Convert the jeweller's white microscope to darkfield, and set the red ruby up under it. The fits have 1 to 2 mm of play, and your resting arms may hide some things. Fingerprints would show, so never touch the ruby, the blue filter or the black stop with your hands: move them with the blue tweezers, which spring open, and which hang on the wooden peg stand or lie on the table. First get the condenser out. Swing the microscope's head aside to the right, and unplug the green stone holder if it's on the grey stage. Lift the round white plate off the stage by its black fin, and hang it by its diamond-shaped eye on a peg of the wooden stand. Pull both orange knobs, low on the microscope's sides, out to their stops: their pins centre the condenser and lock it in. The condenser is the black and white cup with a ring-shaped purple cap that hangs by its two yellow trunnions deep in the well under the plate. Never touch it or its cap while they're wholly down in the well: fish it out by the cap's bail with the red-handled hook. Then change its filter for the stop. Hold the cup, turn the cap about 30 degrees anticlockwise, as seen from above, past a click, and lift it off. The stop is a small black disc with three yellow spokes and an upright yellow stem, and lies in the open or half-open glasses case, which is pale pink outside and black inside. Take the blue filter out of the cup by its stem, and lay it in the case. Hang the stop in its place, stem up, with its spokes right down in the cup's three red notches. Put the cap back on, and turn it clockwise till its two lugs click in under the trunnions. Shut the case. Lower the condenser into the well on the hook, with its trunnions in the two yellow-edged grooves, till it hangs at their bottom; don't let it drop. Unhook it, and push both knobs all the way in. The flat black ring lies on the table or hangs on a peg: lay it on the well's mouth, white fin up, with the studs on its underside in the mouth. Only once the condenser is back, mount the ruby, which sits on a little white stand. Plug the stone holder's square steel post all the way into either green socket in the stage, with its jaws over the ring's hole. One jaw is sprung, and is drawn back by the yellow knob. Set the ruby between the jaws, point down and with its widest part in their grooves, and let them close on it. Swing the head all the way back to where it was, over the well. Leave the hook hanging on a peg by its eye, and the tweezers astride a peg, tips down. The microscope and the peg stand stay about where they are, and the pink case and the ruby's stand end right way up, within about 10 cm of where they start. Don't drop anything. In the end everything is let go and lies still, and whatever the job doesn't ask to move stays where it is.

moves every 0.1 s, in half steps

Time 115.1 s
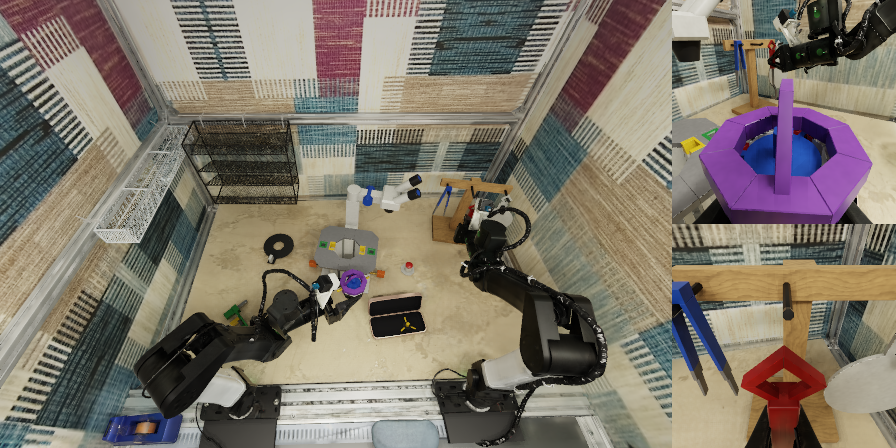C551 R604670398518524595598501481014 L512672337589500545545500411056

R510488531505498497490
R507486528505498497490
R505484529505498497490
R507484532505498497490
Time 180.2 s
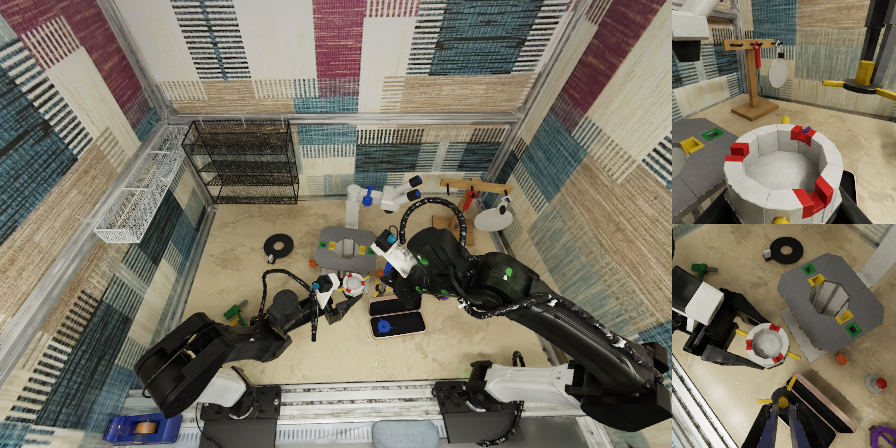C551 R526642330449574544565499576017 L512672337589500545545500411056

R456470510497494490500
R453492514497494490500
R451516522497496490500
R453526523498496492500
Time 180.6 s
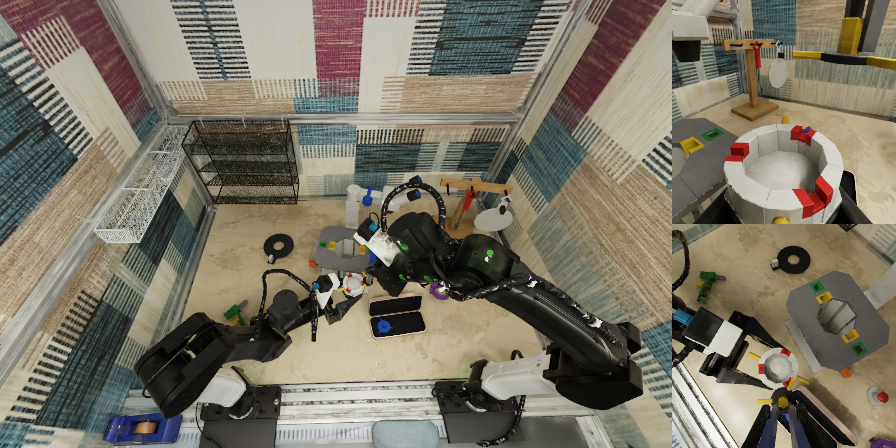C551 R518639333450576542563498578017 L512672337589500545545500411056

R457526521500496496500
R466512517
R468504516504496503500
R467504514504496505500
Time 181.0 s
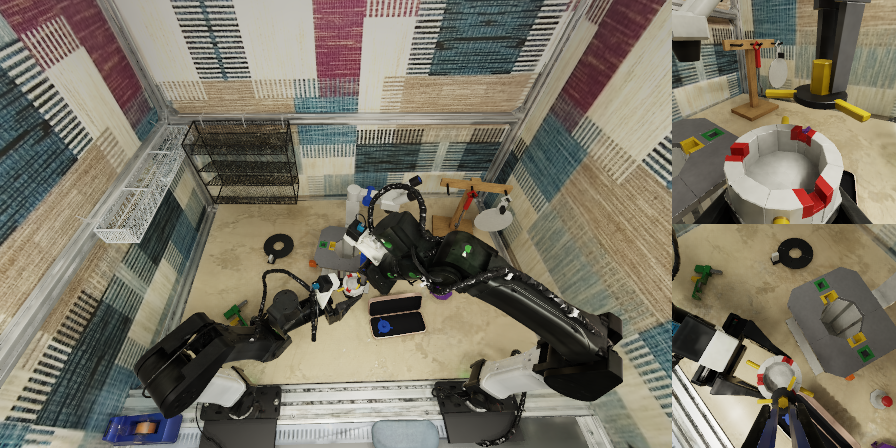C551 R514642335452578540562498578017 L512672337589500545545500411056

R467506514504496503500
R470510512
R476512510
R478514506
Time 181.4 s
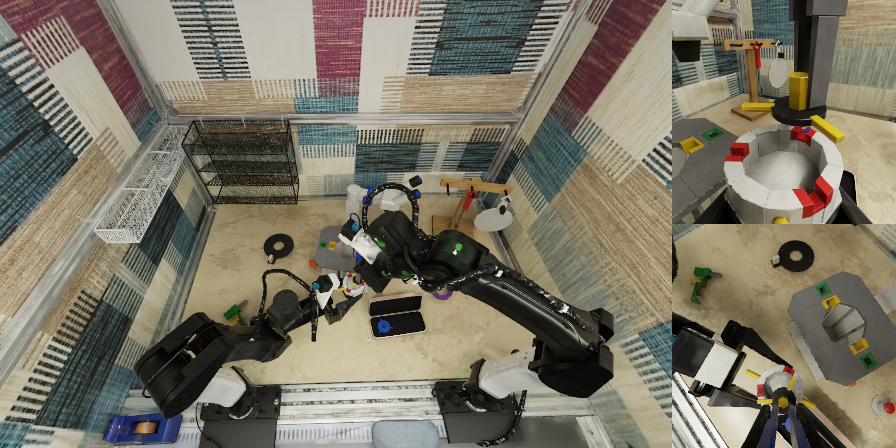C551 R512643336451577541562497579017 L512672337589500545545500411056

R482514504
R484520503
R487528502
R489526501
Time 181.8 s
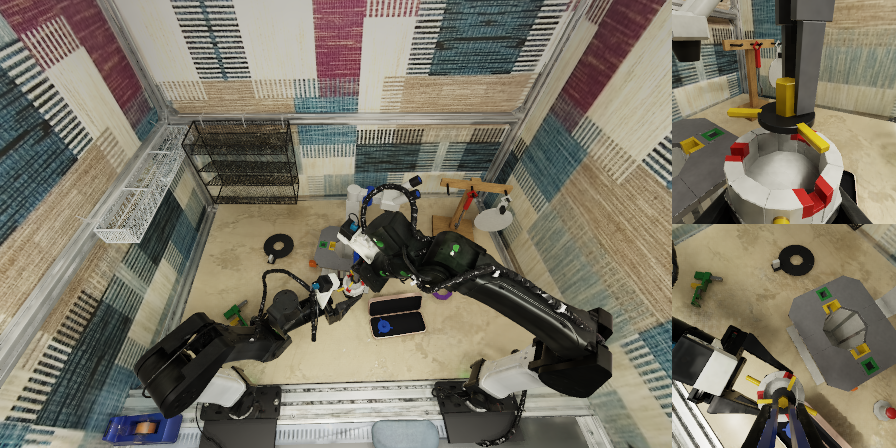C551 R511644337451577541562497579017 L512672337589500545545500411056

R491520500
R491512500
R493512499
R493512499
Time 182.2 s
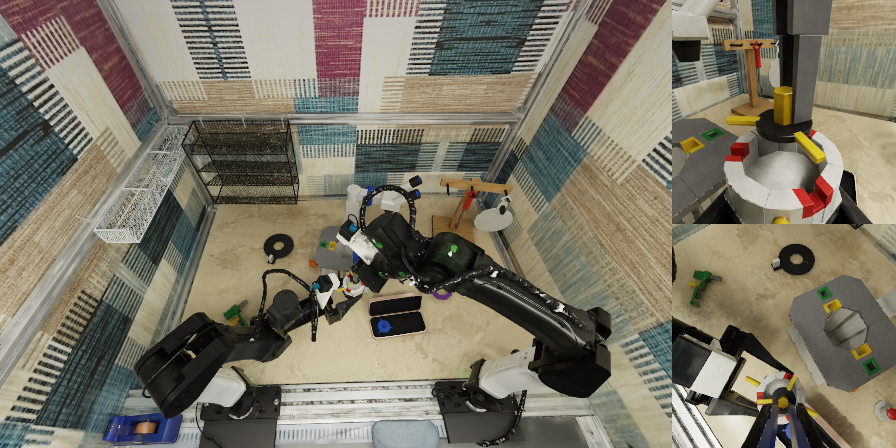C551 R511645337451577541562497579017 L512672337589500545545500411056

R493512499
R495510498
R495504498
hold
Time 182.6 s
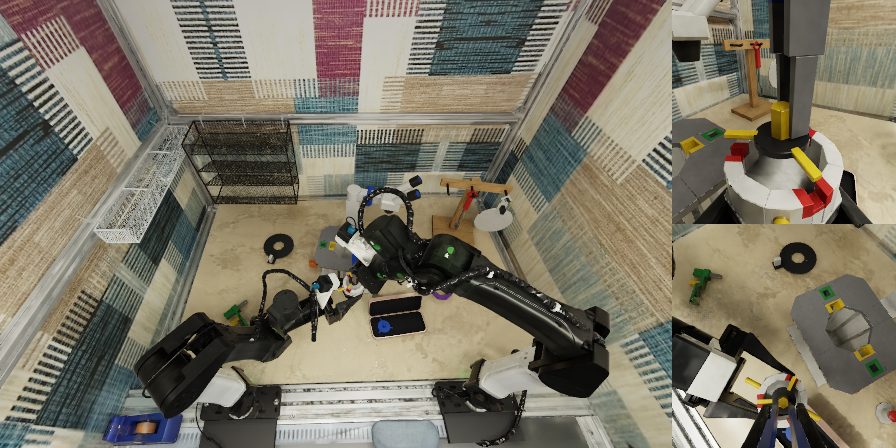C551 R510646337451577541561497579017 L512672337589500545545500411056

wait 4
R502502499
hold
R502504499
R504504498
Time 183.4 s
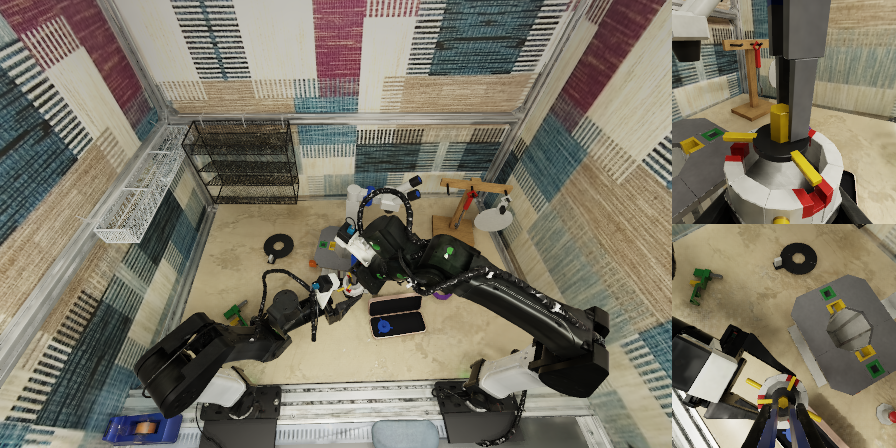C551 R510647337451577541561497579017 L512672337589500545545500411056

R503504496
R505502496
R504498498
R504494498
